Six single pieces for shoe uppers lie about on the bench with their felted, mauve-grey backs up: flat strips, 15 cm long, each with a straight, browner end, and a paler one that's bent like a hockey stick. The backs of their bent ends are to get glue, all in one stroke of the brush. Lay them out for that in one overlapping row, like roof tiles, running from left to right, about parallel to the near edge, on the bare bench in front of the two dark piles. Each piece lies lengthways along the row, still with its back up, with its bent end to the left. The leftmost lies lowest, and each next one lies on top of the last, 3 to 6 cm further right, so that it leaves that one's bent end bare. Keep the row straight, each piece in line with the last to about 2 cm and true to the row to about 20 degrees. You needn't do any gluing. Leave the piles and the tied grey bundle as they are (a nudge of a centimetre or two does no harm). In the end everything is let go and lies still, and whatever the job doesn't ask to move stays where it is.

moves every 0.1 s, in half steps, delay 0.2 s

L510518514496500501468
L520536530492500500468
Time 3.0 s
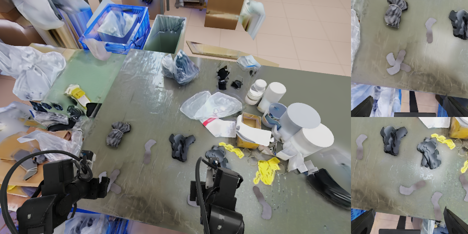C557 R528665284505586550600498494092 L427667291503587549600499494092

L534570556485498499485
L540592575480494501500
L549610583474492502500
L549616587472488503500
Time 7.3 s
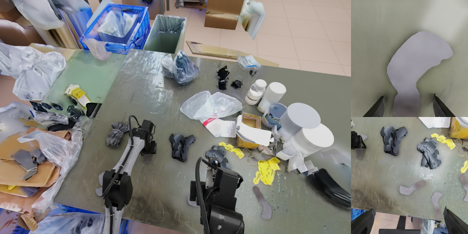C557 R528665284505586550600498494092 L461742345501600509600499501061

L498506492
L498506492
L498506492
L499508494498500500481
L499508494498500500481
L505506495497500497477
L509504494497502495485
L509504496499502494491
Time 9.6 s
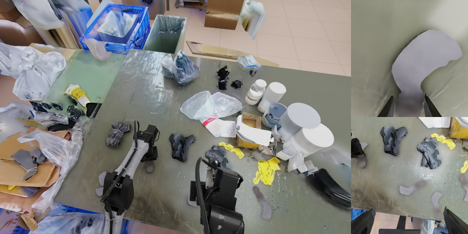C557 R528665284505586550600498494092 L467739327494600497594507534037

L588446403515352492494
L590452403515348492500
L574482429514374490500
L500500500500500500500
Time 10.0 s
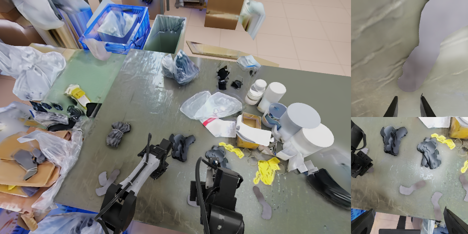C557 R528665284505586550600498494092 L480737307491599494553510584027

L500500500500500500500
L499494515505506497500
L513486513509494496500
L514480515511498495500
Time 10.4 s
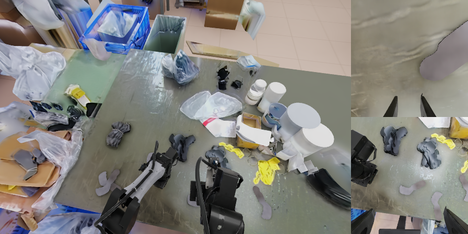C557 R528665284505586550600498494092 L481740301490599490540513591027

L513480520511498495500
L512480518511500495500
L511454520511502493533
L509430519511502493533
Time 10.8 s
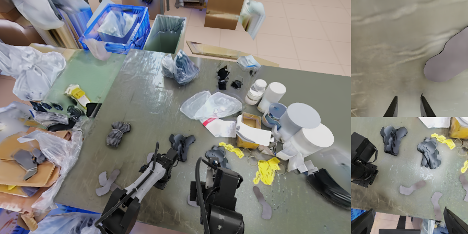C557 R528665284505586550600498494092 L482740301490599490539513591027

L489416558514534489515
L472410597520564481500
L454432628524594478500
L439462634521610483500
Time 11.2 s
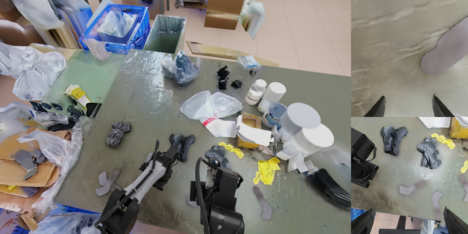C557 R528665284505586550600498494092 L481733306492599493549510587060

L454500601516594490500
L473534566509574494500
L491530533503548497500
L500514516501530498500
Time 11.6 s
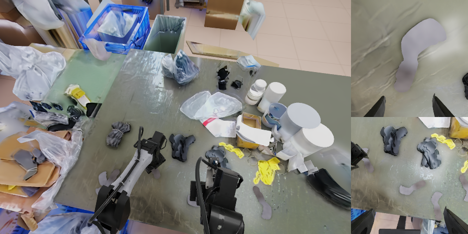C557 R528665284505586550600498494092 L472732323498600504582499558060

L503500512501516496500
L505498511503510495500
L505498511503506495500
L503498512501504496500
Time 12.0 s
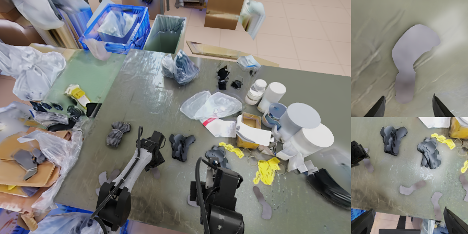C557 R528665284505586550600498494092 L472733323498600504586499551060

L502498508
L500498510
L500496508
L499494506
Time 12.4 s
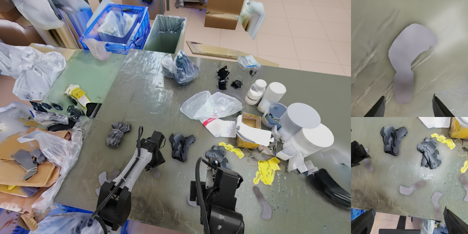C557 R528665284505586550600498494092 L473734324500600504587498549060

L499496504
hold
hold
hold
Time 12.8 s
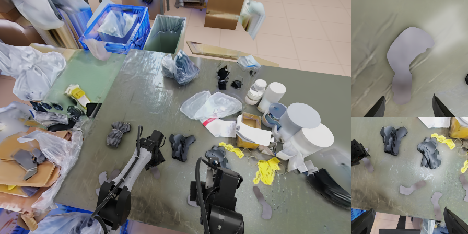C557 R528665284505587550600498494092 L473733325501600505587497549060

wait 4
L495510497
L492518494
L491536490
L490550486
L492552485
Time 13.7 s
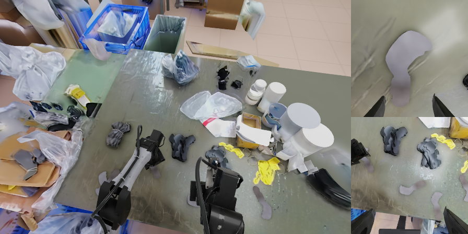C557 R528665284505587550600498494092 L472735326501600506587496550060

L492554485
L494544483
L494530483495500503500
L494518485
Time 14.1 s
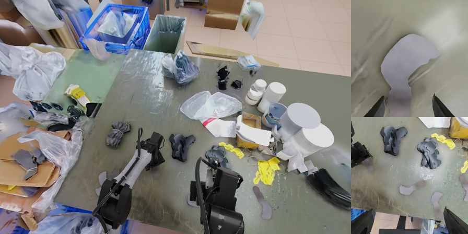C557 R528665284505587550600498494092 L472741326501600506587496550060

L495514487
L495514487
L495514487
L495514487
